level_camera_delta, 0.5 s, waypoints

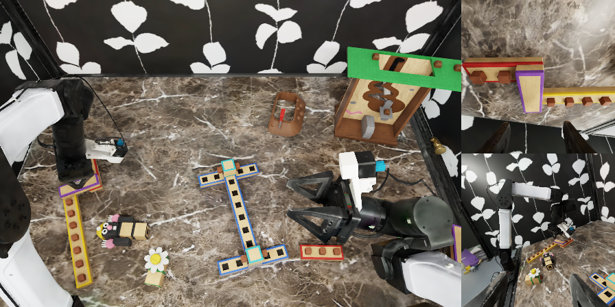R 105 469 202, -98 -14 16, 10 37 92, 65. L -372 628 332, -29 94 -16, 41 -3 -91, 56. Camera 712, -1 85 53, 100 1 0

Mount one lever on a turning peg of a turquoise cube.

R500500500500500500501 L488527504501501507501
